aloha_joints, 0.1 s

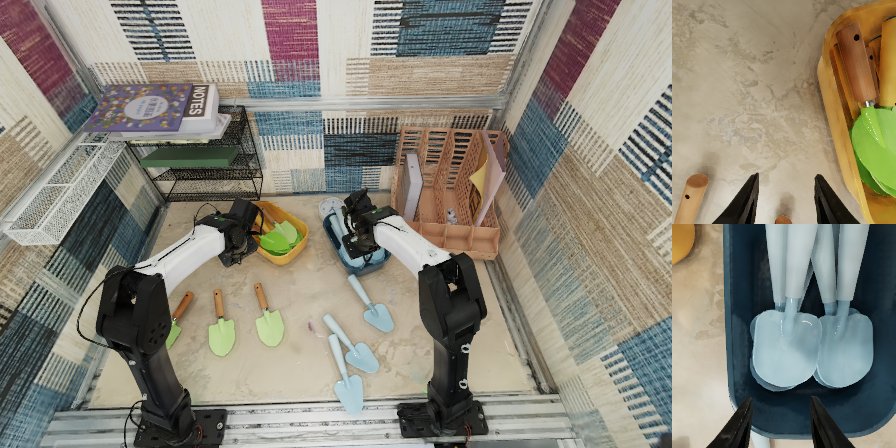R joints 23 110 90 -48 1 1, 420 -130 107, 35 13 -93, 37 -93 1, 41. L joints -19 107 84 -47 -21 -52, 421 221 106, 40 24 -88, 58 -81 5, 41. Camera -120 -60 882, 64 -1 -77, -3 -100 -1
[-0.338, 1.873, 1.471, -0.827, -0.373, -0.900, 0.44, 0.406, 1.919, 1.576, -0.831, 0.025, 0.016, 0.44]

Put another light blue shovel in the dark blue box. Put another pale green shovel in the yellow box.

[-0.334, 1.519, 1.051, -0.698, -0.290, -0.636, 0.48, 0.444, 1.699, 1.303, -0.830, 0.000, -0.038, 0.49]
